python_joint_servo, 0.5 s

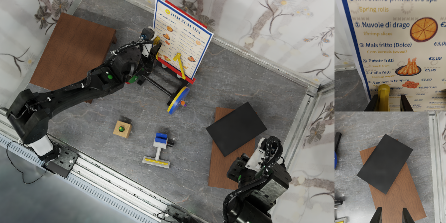R joints -9 71 84 -67 -5 -8, 301 -330 293, 57 1 -82, 2 -100 0, 25. L joints -25 110 78 11 -15 -8, 533 105 207, 92 -14 -37, -15 -99 0, 28. Camera 203 -118 1022, 16 9 -98, 46 -89 -1
right.servo_j([-0.151, 1.242, 1.470, -1.166, -0.095, -0.136])
right.gripper.move(0.025)
left.servo_j([-0.443, 1.928, 1.353, 0.185, -0.270, -0.137])
left.gripper.move(0.028)

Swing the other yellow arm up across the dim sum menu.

right.gripper.move(0.026)
left.servo_j([-0.551, 1.984, 1.403, 0.169, -0.368, 0.129])
left.gripper.move(0.023)
